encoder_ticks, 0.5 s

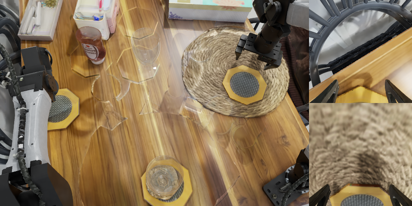R joints -19 116 84 -57 -1 35, 359 -433 31, 2 0 -100, -81 -58 -2, 93. L joints -15 154 140 -52 -32 -51, 599 242 33, 47 42 -77, 67 -74 1, 73. Camera 138 71 714, 34 -20 -92, -51 -86 0
1830,3365,3004,1398,2040,2450,93,1876,3795,3637,1454,1683,1472,73

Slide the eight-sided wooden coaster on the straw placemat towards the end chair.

1826,3369,3001,1385,2043,2448,93,1876,3799,3630,1452,1673,1466,71
